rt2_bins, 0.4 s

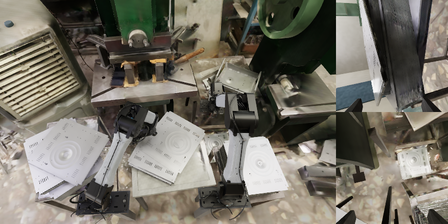R 484 -278 -38, 42 -4 -91, -13 -99 -2, 84. L 319 246 -57, -7 94 -33, 4 -32 -94, 68. Camera -123 0 880, 54 -3 -84, -4 -100 1

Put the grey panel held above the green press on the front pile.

0 126 151 111 140 165 84 28 128 128 128 128 128 128 71
